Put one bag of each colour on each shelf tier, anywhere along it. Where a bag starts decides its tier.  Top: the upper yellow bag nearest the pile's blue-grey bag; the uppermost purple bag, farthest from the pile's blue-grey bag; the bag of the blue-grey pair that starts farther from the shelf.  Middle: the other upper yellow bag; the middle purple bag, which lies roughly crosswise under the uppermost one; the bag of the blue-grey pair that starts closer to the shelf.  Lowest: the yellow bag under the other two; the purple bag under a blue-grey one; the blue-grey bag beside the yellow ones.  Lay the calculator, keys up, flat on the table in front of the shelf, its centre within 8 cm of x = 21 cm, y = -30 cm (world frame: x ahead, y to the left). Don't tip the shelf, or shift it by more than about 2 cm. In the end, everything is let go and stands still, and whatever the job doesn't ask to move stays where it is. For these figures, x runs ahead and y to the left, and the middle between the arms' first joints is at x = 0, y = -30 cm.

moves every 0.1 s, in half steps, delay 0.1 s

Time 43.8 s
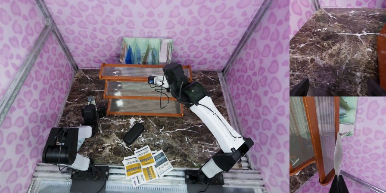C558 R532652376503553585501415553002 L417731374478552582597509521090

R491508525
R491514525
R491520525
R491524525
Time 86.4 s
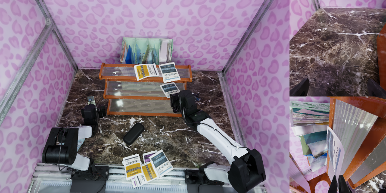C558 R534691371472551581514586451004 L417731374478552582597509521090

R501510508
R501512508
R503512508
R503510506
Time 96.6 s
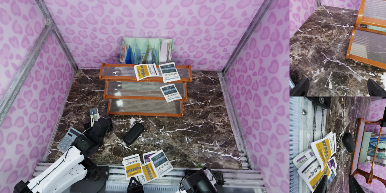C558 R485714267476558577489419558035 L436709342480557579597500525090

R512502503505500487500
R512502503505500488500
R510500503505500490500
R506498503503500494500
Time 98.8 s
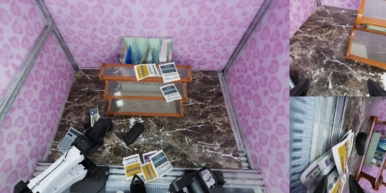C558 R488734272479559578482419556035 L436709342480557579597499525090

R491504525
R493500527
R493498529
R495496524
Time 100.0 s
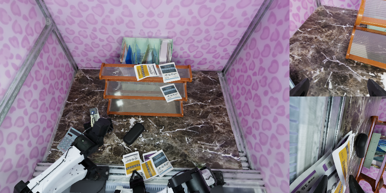C558 R486735277478558578482419555035 L436709342480557579597499525090

R498496500
R498496500
R498496500
R498496500
R498496500
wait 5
R500494502500500500466
R500488504500500500466
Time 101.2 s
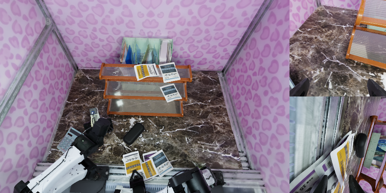C558 R486735277478558579483418555024 L436709342480557579597499525090

R497480506500500500488
R498478504
R502446496502500498500
R503416486
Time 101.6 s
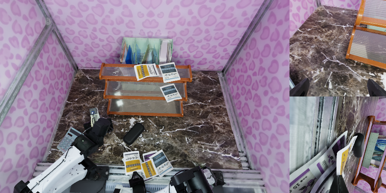C558 R486732278477557579484418555001 L436709342480557579597499525090

R504392478506500501500
R511384475510500501500
R516422482510500497500
R519460494509500493500
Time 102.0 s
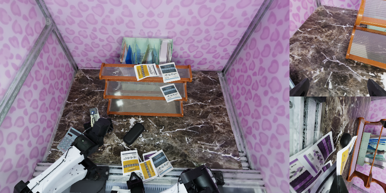C558 R485715274475555580487417554001 L436709342480557579597499525090

R516488502507502493500
R510494501505502494500
R504494498
R502496498
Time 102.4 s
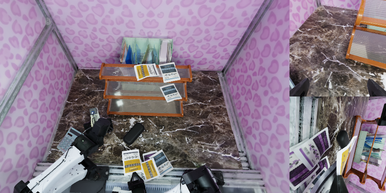C558 R487713275478554581484416552001 L436709342480557579597499525090

R500498496
R498502496
R498502496
R498504498
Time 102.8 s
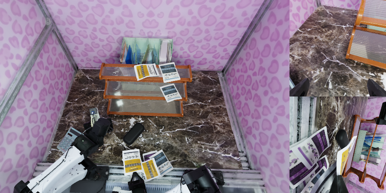C558 R487712275478554581485416552001 L436709342480557579597499525090

R500506498
R500506500
R500506500
R500506500
R500504500
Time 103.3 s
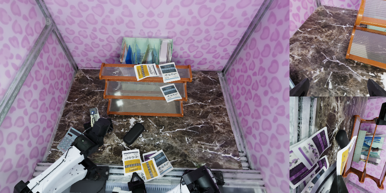C558 R487713275478554581484416551001 L436709342480557579597499525090

hold
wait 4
R491488525
R485474551500502500500
R478462574502504502500
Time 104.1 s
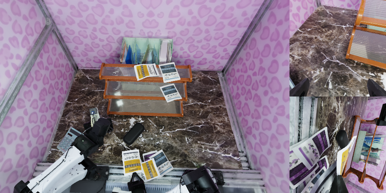C558 R486713276478554581483416551001 L436709342480557579597499525090

R483458567
R481448564
R479446564499500506500
R476442574
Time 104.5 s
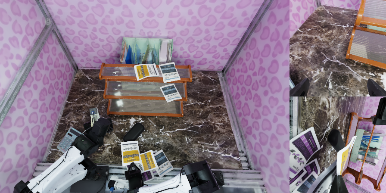C558 R483709287481553582484415551000 L436709342480557579597499525090

R481448564499502506500
R477444562501500506500
R471440563501500508500
R470434573501500510500
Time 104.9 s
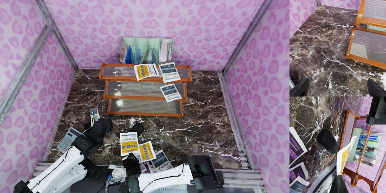C558 R482705296484553583483415551000 L436709342480557579597499525090

R475438564499502510500
R477436562499500510500
R473434564499500510500
R472434573499500510500
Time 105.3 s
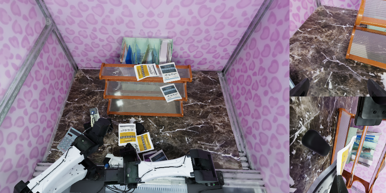C558 R479700307487552584484415550000 L436709342480557579597499525090

R478446556499500512500
R483464528497498510500
R487478505497496508500
R488480497495496510500
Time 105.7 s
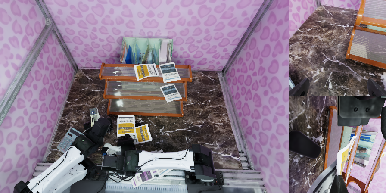C558 R477695316488551585485414549000 L436709342480557579597499525090

R488480497495496510500
R488482497495496512500
R490484497495498512500
R494486497497498510500
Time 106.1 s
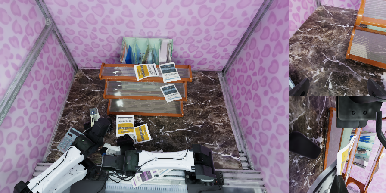C558 R476694315486552584486415550000 L436709342480557579597499525090

R498486500497500508500
R500488500
R500496500
hold
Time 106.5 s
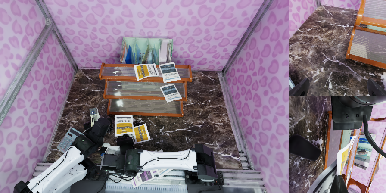C558 R475692315484552584488415551000 L436709342480557579597499525090

hold
hold
hold
hold
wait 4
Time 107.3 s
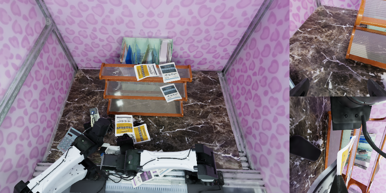C558 R475692315484552584489415551000 L436709342480557579597499525090

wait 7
R525518507502500498500 L500500500500500500460
R549534509 L500500500500500500460
R559540510504500498500 L500500500500500500460
R559532514506500505500 L500500500500500500460
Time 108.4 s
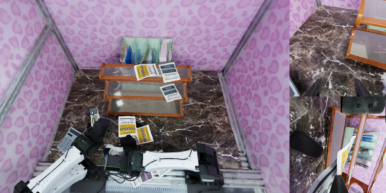C558 R481697315486553584486415551000 L436709342480557579597499525046

R554530518507502509500 L500500500500500500460
R552528520507502509500 L500500500500500500479
R548528519507502507500 L530500497492504497500
R548526519509502507500 L561500494483510494500
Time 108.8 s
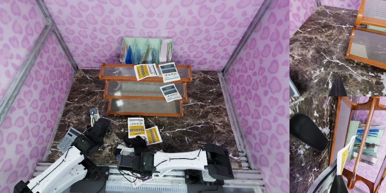C558 R492705317486552584486415551000 L436708342480558579597499525000

R552530520509502507500 L585498493477514493500
R535516516507502507500 L559504490481508494500
R535514516507502507500 L554510486479506494500
R539518516509500507500 L560510482475508493500
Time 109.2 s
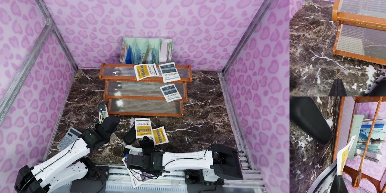C558 R500710318486551585488414550000 L448708342487565575598499518000

R556530518510502505500 L582506483471514493500
R540518516508502503500 L560508484477510493500
R535516516508502505500 L556514480474510495500
R539520516509502507500 L563510479474510495500
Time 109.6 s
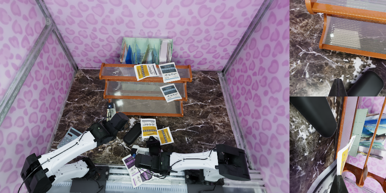C558 R508715320487550585488414549000 L459707342494573569599496512000

R556532518510502503500 L585508481471514493500
R541520514508502503500 L558512480476510495500
R535516516510500505500 L557512478474510495500
R539520516509500507500 L563510477472512497500
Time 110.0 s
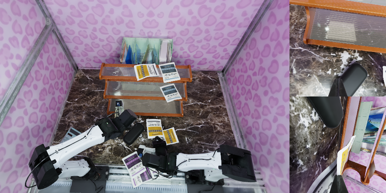C558 R516721321487549586488413548000 L470707341502579561600493506000

R556532518510502505500 L585508479470516495500
R537520514508502503500 L558512480476512497500
R519516510506500505500 L555514476474512497500
R513516509505500507500 L561514474472512499500
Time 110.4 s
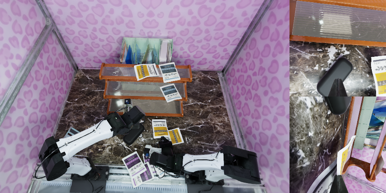C558 R524726323488547587488412546000 L482707341509585552599490501000

R525530511506500505500 L583510477468516497500
R519524508 L561514476474512499500
R507522507 L555518472472512499500
R499520506 L560520468470514499500
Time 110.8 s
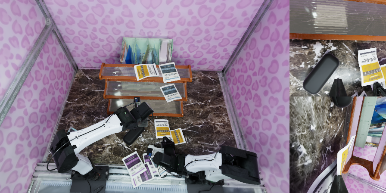C558 R527729324488545588490411544000 L494706340515590541599486495000

R504530504 L580520470468518497500
R506524503 L557522472474514499500
R502524502 L556526468472514499500
R502526504 L560528466470516499500
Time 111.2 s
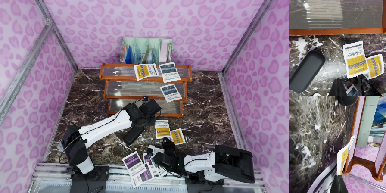C558 R528733325488545589491411544000 L505708339521593530598481491000

R506534505 L580530466466518496500
R504526502 L556530468474516501500
R500512502 L554536464472518501500
R496502502 L556538462470518501500
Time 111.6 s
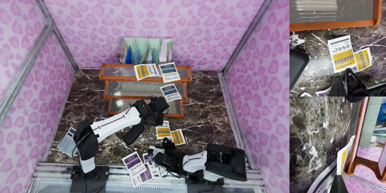C558 R528736325488545589490411544000 L516710337526595519596476487000

R500504500 L574542464468520499500
R502508498 L552540463474516501500
R504508498 L549544459472518501500
R504508500 L553544457470520499500
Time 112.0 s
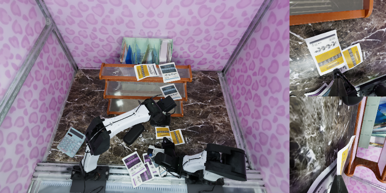C558 R528736325487544589491410543000 L527715335530595507594472483000

R502506500 L566544463470520497500
L550544463474518501500
L538542460475516503500
L530534461478514502500
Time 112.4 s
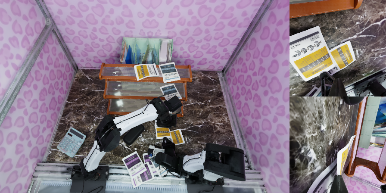C558 R528737325487544589491410543000 L537719334534594495592466480000

L530530465478514502500
L526532467479512504500
L520532466481512504500
L514532465483510506500
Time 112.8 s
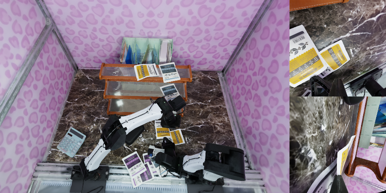C558 R528737325487544589491410543000 L542721333536593489590462479000

L510530467483510506500
L511528471485510504500
L509528471485508506500
L509530471485508506500
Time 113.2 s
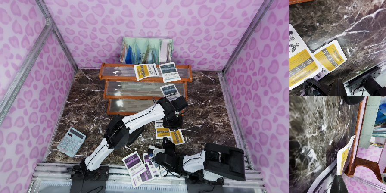C558 R528737325487544589491410543000 L545722332537592485589461478000

L505526472487508507500
L499526472487508507500
L493522473489506507500
L495520475491506507500
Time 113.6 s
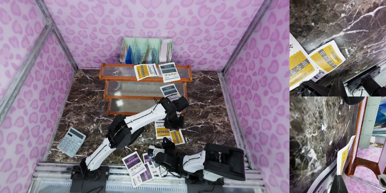C558 R528737325487544589491410543000 L546723332537591483589460477000

L495522475491504507500
L494522477491504507500
L494520479491504507500
L494518485493504505500
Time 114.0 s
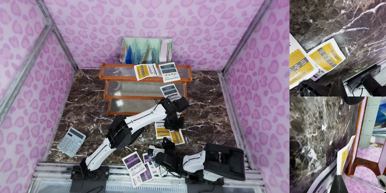C558 R528737325487544589491410543000 L546724330536591481589460477000

L495510491
hold
hold
hold
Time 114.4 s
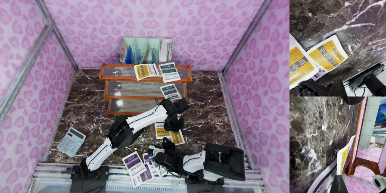C558 R528737325487544589491410543000 L546726329534592478589461477000

L502522496
L505542492
L509554491
L515544496
L520536502505498494500
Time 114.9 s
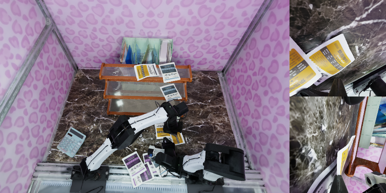C558 R528737325487544589491410543000 L545732326531592476590463476000

L517532506505496494500
L513530505502496496500
L510532505
L508526505
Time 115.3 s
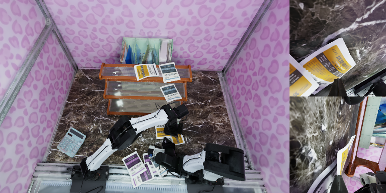C558 R528737325487544589491410543000 L546736326533592477589462475000

L506526505
L506528503
L506530503
L504526502
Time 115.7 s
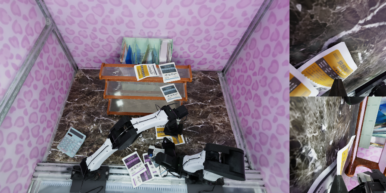C558 R528737325487544589491410543000 L547739326533591477589461475000

L504522504
L504514504
L504514504
L504514504
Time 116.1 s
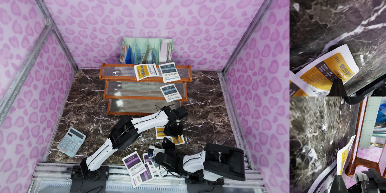C558 R528737325487544589491410543000 L547740326534591477589461475000

L502514504
L502512502
L500510502
L500508502
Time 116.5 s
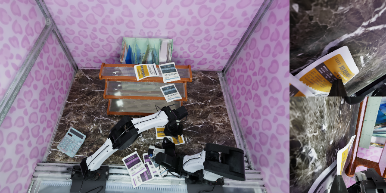C558 R529737325487544589491410543000 L547740326534591478589461476000

L500508502
L500506502
L500506502
L498504502
L498504502
L500504500
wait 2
L500506500
L498508500
R490496503 L498506500
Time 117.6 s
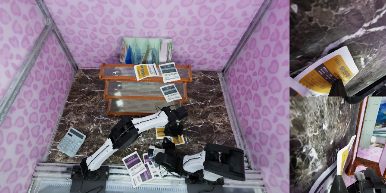C558 R529737325487544589491410544000 L547741326534591478589461477000

R481494508 L498506500
R473490511 L498506500
R464488512 L496504500
R459480510 L496504500
R459476506501500506500 L496504500
